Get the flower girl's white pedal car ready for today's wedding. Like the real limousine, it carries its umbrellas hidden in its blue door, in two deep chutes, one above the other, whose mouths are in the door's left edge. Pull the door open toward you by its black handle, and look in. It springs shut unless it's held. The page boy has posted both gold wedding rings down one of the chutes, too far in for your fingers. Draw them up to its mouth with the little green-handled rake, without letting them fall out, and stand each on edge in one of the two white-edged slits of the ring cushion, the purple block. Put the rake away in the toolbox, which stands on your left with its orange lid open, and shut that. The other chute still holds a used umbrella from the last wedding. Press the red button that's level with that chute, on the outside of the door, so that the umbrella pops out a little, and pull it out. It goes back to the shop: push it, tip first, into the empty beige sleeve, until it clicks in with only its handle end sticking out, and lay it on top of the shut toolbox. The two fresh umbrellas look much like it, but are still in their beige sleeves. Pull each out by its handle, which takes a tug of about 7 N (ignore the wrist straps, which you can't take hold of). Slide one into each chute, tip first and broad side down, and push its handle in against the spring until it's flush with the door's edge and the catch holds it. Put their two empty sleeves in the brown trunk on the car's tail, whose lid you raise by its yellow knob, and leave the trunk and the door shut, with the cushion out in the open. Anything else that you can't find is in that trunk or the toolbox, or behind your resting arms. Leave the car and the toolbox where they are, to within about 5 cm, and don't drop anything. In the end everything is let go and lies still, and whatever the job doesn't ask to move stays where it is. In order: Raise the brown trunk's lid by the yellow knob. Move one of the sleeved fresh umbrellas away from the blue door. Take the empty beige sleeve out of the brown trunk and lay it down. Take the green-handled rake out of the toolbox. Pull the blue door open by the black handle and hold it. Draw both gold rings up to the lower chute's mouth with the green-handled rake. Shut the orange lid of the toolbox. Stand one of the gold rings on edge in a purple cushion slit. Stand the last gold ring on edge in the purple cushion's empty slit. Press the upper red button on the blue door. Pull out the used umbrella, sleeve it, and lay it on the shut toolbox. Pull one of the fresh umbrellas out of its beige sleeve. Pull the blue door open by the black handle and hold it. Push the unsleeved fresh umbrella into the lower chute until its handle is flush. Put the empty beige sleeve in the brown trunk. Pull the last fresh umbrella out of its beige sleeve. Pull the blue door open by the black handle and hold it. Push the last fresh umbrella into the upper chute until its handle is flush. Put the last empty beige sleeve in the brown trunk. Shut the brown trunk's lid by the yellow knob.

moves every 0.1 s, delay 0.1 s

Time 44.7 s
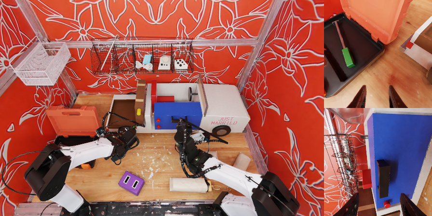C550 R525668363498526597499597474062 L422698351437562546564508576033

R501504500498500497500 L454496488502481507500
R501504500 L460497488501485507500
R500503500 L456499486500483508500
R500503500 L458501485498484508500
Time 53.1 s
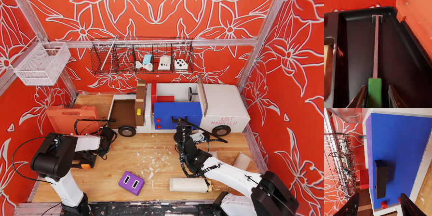C550 R525669363499527596501596473062 L392714351423561520524500597032

L499501497
L499501497
L500502498
L500502498
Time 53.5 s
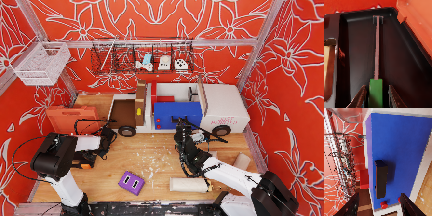C550 R525669363499527596501596473062 L392714350422560519524501597032

L500501498
L500502498
L500502498
L500502498
L500502498
L500502498
L500502498498501500468
L500502498498501500468
L501501499499501499484
L501501499499500499484
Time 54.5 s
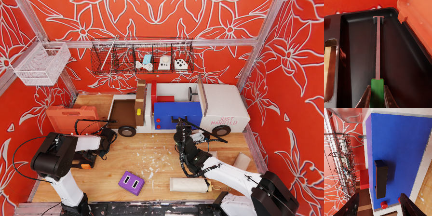C550 R525669363499527596501596473062 L392714350422560519524502597018

L501501499499500499484
R497498509502499502500 L502486498498502500490
R495495518503498503500 L504472497498504500490
R491493525504496503500 L505457497498506500490
R491494520504496502500 L505459503502505500490
R492500523502496501500 L514464505507511500490
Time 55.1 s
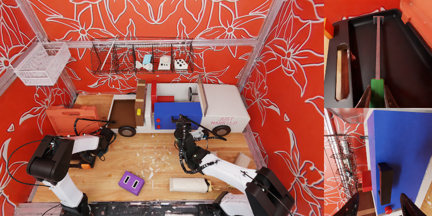C550 R525668368498525597498597475062 L392709347422561516527509596018

R495507527501497499500 L522474502508518500490
R497507523 L529477496508523500490
R496505513500497498500 L532476496510525499490
R494499504501496499460 L533476498511525499490
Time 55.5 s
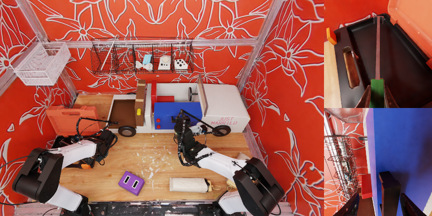C550 R525670375499525597498597475062 L398703343426561530544509589018

R494498502501497499460 L533477498510525498490
R495497502501497500460 L532478496509524498490
R496486504505498502476 L532479494508524499490
R496486504506498502479 L532481492507524499490
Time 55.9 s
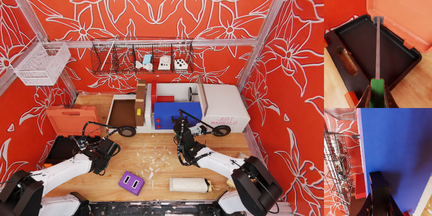C550 R524673375498529596501596471022 L409698339440560553569506572018

R496486504506498502479 L532482491507524499490
R495488495505490502479 L532483492508524498490
R493490487504481501490 L533484492508524497490
R495492479504474500490 L533485492508524497490
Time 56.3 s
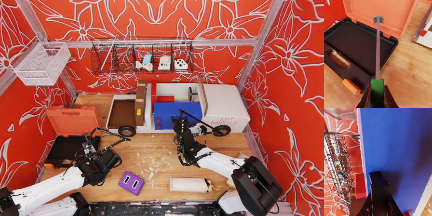C550 R524673374496529596501596471022 L418696334454559566584506553018

R495493474504469499490 L534485492508524496490
R496497471502467499490 L535487491508524496490
R496500469501466499490 L537487491507524495490
R497500470501467499490 L539488491507524494490
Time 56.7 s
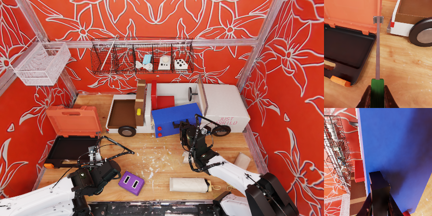C550 R526673367472529592508596472022 L428694329474557578596505528018

R497500470501467500490 L542487491508524492490
R503499475502472500490 L543488490508525491490
R509498479502476501490 L545488489508525489490
R509496481502477501490 L547488489507526488490
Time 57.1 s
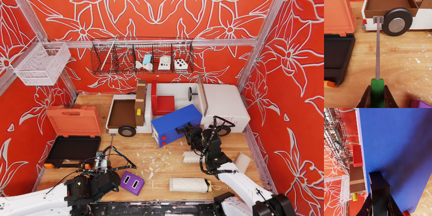C550 R530673361448529581515596475022 L439695324499556583600506497018

R510494482503477501490 L548487488507526488490
R509493486503480501490 L550486486506527487490
R509491490503482502490 L551485485506527486490
R509491492502485502490 L552484484506528485490
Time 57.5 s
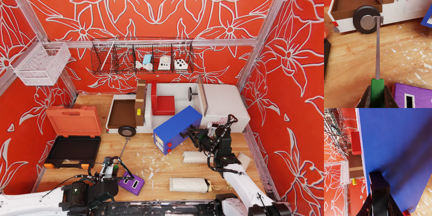C550 R533673357435528570518596478022 L448696319520555581596506473018

R510491494502487502490 L552483483506527485490
R507491497502491502490 L543479488505520484490
R504491499502494502490 L541479488504519484490
R505491500502497502490 L538480489504517484490
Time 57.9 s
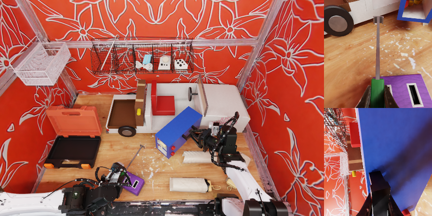C550 R535673356427528562520596480022 L458699314540554574586506449018

R506491500502499502490 L534482489504516485490
R506491500502499501490 L531482491503514486490
R506491500 L529482493503512487490
R506491500 L526482494503510487490
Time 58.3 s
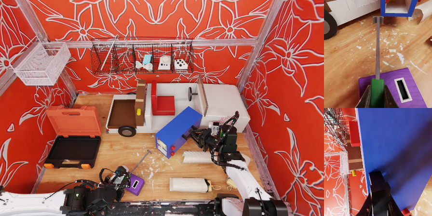C550 R535673356426528562520596480022 L462702311549555568578507438018

R506491500 L524483495503509488490
R506491500503499502490 L523482496502508488490
R506491500503499502490 L522479498502507487490
R507494500502501501490 L521477499502505486490
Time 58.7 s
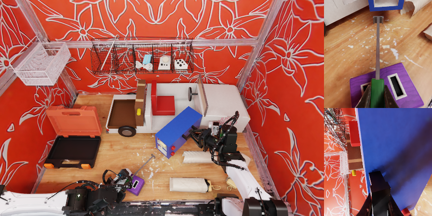C550 R535673356426528561520596480022 L464704309552557564573510432018

R507497500 L519476501502502485490
R507497500501502501490 L518475501503501484490
R508497500 L518474502503501484490
R508497500 L517474502503500484490
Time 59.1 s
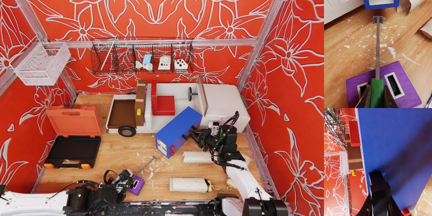C550 R535673356426528561520596480022 L464705309553558562571510430018

R508497500 L517473503502500484490
R508497500 L517473502502500484490
R508497500 L517473502502500484490
R508497500 L518473502502500484490
R508497500 L517473502502500484490
R508497500 L517473502502500484490
R508497500 L517473502502500484490
R507497500 L517473503502500484490
R507497500 L517473502502500484490
R508497500 L517474502502500485490
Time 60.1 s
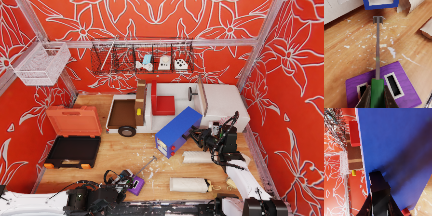C550 R535673356426528561520596480022 L465705309554557562571510430018

R508497500 L516476502502500486490
R508497500 L515477502502500486490
R507497500 L515477502502500487490
R507497500 L514477502502500487490
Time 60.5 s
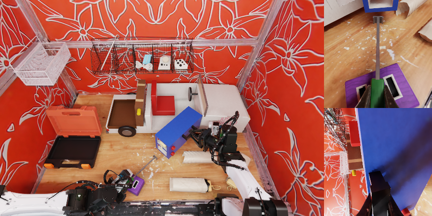C550 R535673356426528561520596480022 L465704309555556562571509430018

R508497500 L514478502502500487490
R508497500 L514478502502500487490
R508497500 L514478502502500487490
R508497500 L514478502502500487490
R508497500 L514478502502500487490
R507497500 L513479502502500488490
R508497500 L510483502501500490490
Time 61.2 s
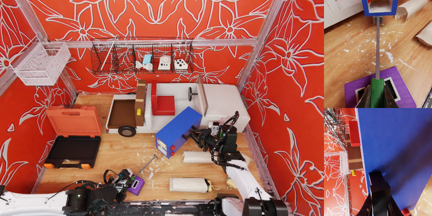C550 R535673356426528561520596480022 L466702309557553563571506430018

R508497500 L508487501501500493490
R507497500 L506490501501500495490
R508497500 L506491500501500495490
R508497500 L505492501501500495490
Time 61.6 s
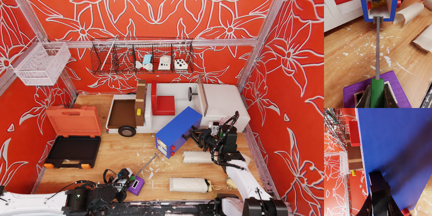C550 R535673356426528561520596480022 L467701309559551563572504430018

R508497500 L505492501501500496490
R508497500 L505492501501500496490
R508497500 L505492501501500496490
R508497500 L505492501501500496490
R507497500 L505492501501500496490
R507497500 L505492501501500496490
R508497500 L505492501501500496490
R508497500 L504493501500500497490
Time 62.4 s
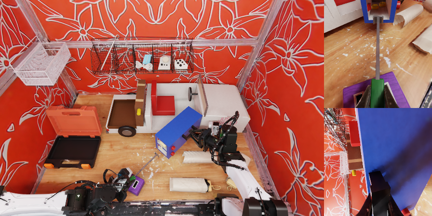C550 R535673356426528561520596480022 L468700309559550563572503430018

R508497500 L503495501
R507497500 L502497500
R507497500 L502497500
R508497500 L502497500
R508497500 L502497500
R508497500 L502497500
R508497500 L502497500
R505498500 L513488503501501495490
R503499500500500500490 L523479507501503492490
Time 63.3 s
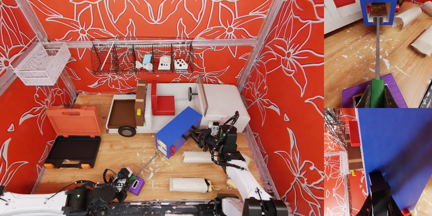C550 R535673356426528561520596480022 L468699309560549563571502430018

R503499500 L526478511501502493490
R503499500 L527476514501502493490
R503499500 L524480513501502494490
R503499500 L521484512500503496490
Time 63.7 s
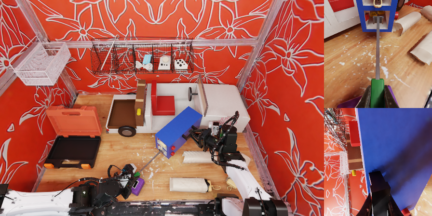C550 R535673356426528561520596480022 L474697313560548563572501430018

R503499500 L519485513500502498490
R503499500 L519483515500501498490
R503499500 L520480515500501498490
R503499500 L519481514499502499490
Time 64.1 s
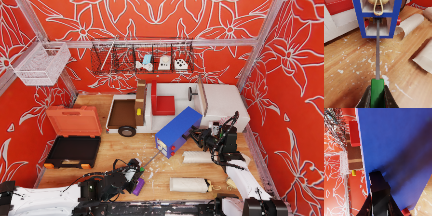C550 R535673356426528561520596480022 L479695319559550563572502431018

R503499500 L520482514499503499490
R503499500 L521481515500504498490
R503499500 L523482518501503497490
R503499500 L524482521501503496490
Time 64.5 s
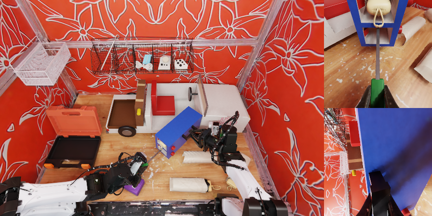C550 R535673356426528561520596480022 L482693323559553561572502430018

R503499500 L525483523501502496490
R503499500 L524484524501502496490
R503499500 L523485524501502497490
R503499500 L523485524501502497490
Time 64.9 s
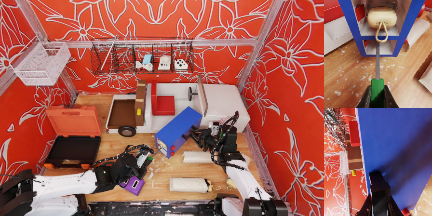C550 R535673356426528561520596480022 L488692330558555560572501430018

R503499500 L522486524501502497490
R503499500 L521487524501502497490
R503499500 L516488517501502497490
R503499500 L512489509502502497490
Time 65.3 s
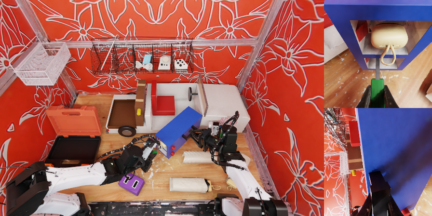C550 R535673356426528561520596480022 L492691337557556560572501430018

R503499500 L505500501499501499490
R503499500 L500510498497501502490
R503499500 L497519496495501505490
R503499500 L495526494493500507490
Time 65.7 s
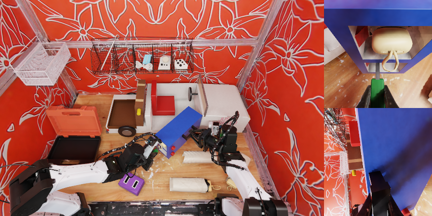C550 R535673356426528561520596480022 L493692338557557559571501430018

R503499500 L492530493492500508490
R503499500 L491532492491500508490
R503499500 L492525493493500506490
R503499500 L492520494494500505490
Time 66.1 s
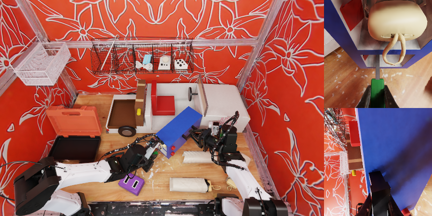C550 R535673356426528561520596480022 L493697338555561557571502430018

R503499500 L485518488495499505490
R503499500 L478515482495498505490
R503499500 L472515477495498505490
R503499500 L469515476495497505490
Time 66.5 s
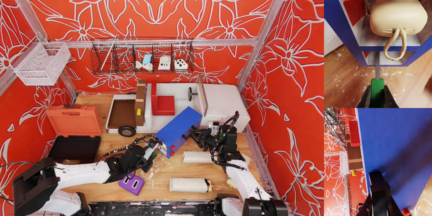C550 R535673356426528561520596480022 L491697337555561557571502430018

R503499500 L472514477496498505490
R503499500 L474513478497498504490
R503499500 L474513478497498504490
R503499500 L474512479497498504490
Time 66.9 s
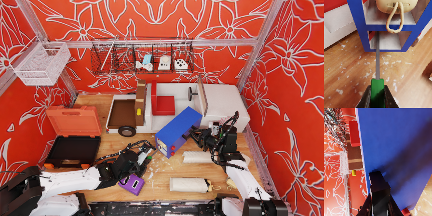C550 R535673356426528561520596480022 L485697331555561558572502430018

R503499500 L480511484496498504490
R503499500 L482510486497498504490
R503499500 L484510488497499504490
R503499500 L483510487497499503490
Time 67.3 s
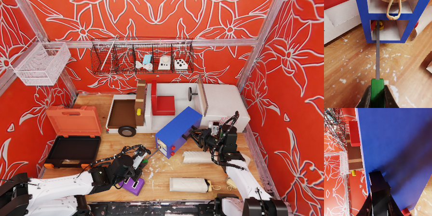C550 R535673356426528561520596480022 L480697327554561558572502430018

R503499500 L485510488497499503490
R503499500 L488510491497499503490
R503499500 L491510493497498503490
R503499500 L494507496498499502490
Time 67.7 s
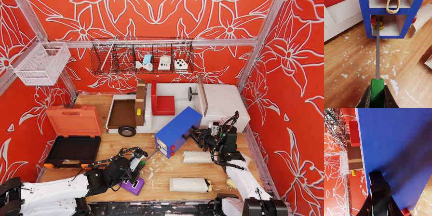C550 R535673356426528561520596480022 L478697325555561557572502430018

R503499500 L496505497499499501490
R503499500 L497503499500499500490
R503499500 L498502499
R503499500 L498502499
R503499500 L498502499
R503499500 L498502499
R503499500 L498502499
R503499500 L498502499
R503499500 L498502499
R503499500 L498502499
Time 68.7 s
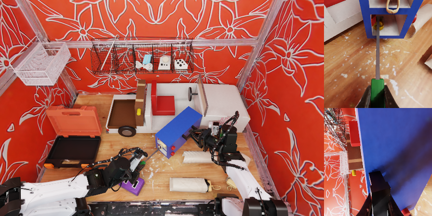C550 R535673356426528561520596480022 L478697325554561558572502430018

R503499500 L498501500
R503499500
R503499500
R503499500
R503499500
R503499500
R503499500
R502499500 L494504496499500502490
R501500500 L490508492498500504490
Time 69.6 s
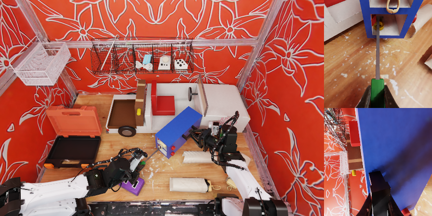C550 R535673356426528561520596480022 L478697325555561558572502431018

L487509491498500504490
L486509491498499505490
L487509492498498505490
L487510492498498505490
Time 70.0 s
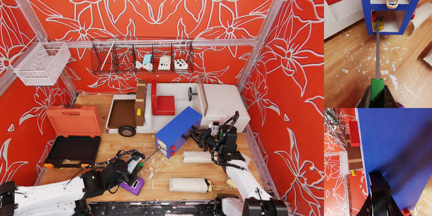C550 R535673356426528561520596480022 L475697323554561558572502430018

L487510492498498505490
L487510492498499505490
L489510494498499505490
L491510497498499505490
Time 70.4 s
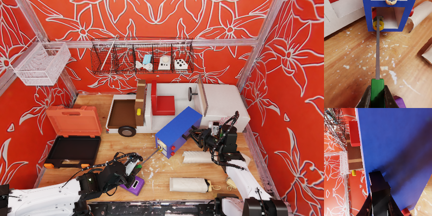C550 R535673356426528561520596480022 L474697321554561558572502431018

L495508499499499504490
L497505500499499503490
L499503500500499501490
L500501501500500501490
L502498501501500500490
L502499501
L502499501
L502499501
L502498501
L502499501
L502498501
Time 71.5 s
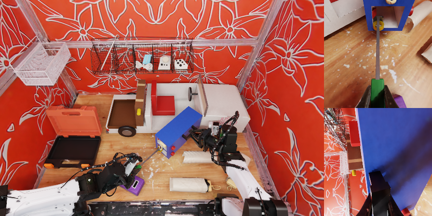C550 R535673356426528561520596480022 L473697320554561558572502431018

L502499502
L502499502
L502499501
L502499501
L502499501
L502499501
L502498502
L510494508502501498490
R500500500 L518489514503502496490
L521483514504501496490
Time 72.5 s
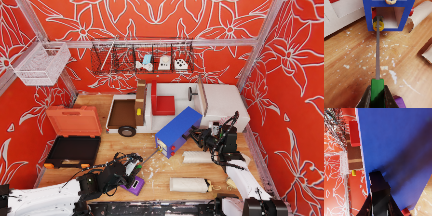C550 R535673356426528561520596480022 L474697321554561558572502431018

L520476512505501496490
L521469510506501494490
L523464510507501492490
L527471513505502493490
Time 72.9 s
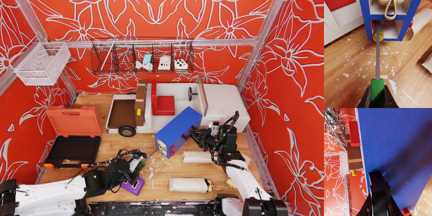C550 R535673356426528561520596480022 L479692325555557561573502432018

L531479515504502494490
L534485518503502496490
L535486518503503495490
L535486518503503495490
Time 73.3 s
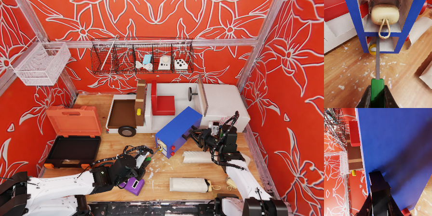C550 R535673356426528561520596480022 L486692328555557561573503432018

L534487518502503495490
L535488518502503496490
L534489518502504496490
L534490517502504496490
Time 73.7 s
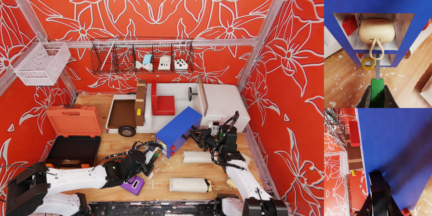C550 R535673356426528561520596480022 L495692333555557561573503432018

L533491518501503497490
L525490513501503497490
L517489508501503497490
L505501501499503500490
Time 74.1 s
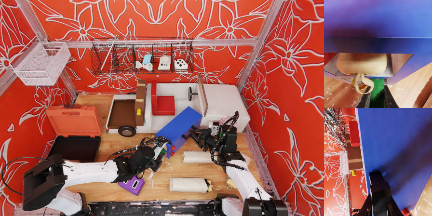C550 R535673356426528561520596480022 L502692338556556561573503432018

L500514498496503504490
L497522496494503506490
L494529494492503508490
L493530494491503508490
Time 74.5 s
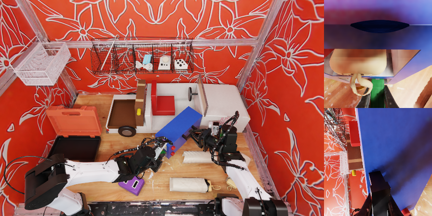C550 R535673356426528561520596480022 L502694337554559560573503431018

L493531494491503508490
L493528494492502507490
L493528494492502508490
L485525488493501508490
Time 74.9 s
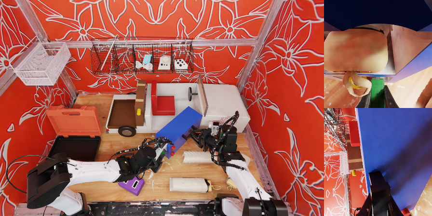C550 R535673356426528561520596480022 L502696337554560559572503431018

L479522482494501507490
L474522477494501507490
L471520476495500507490
L475516477495501506490
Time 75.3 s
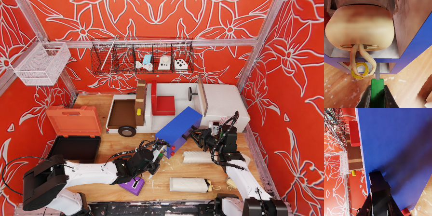C550 R535673356426528561520596480022 L498697335553560559573503432018

L476515477496501506490
L476514477496501506490
L476514477496501507490
L477513477496501506490
